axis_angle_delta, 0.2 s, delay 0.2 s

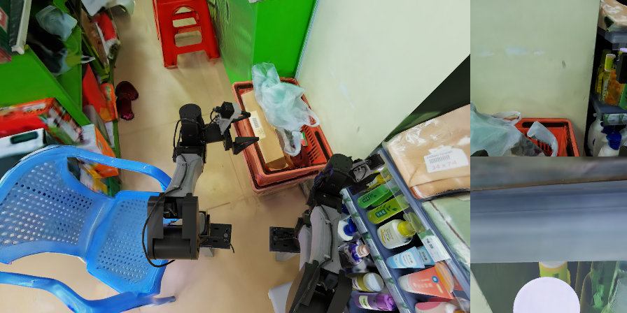R 189 -357 177, 37 -92 -15, -93 -37 -6, 27. L 274 23 248, 29 -95 -6, -96 -29 1, 87. Camera -162 46 881, 47 2 -88, 6 -100 1

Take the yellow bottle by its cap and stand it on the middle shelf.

right position: 0.3 -1.2 -2.0; rotation: 0.10 0.99 0.12 4.4; gripper: 0.0
left position: 0.1 0.0 -0.6; rotation: -0.16 0.99 -0.04 2.0; gripper: 8.8
